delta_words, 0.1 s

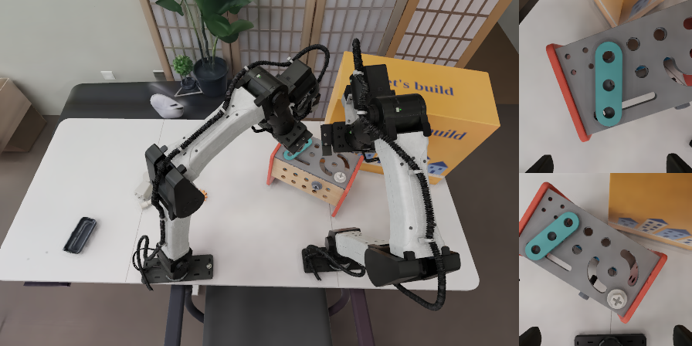R 201 562 408, -1 91 42, 100 -1 5, 94. L 73 610 464, 26 93 24, 67 1 -74, 79. Camera 862, -1 86 51, 100 1 0

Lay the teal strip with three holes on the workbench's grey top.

R right 0 L right 1 up 1 away 1 tipaway 0 open 1
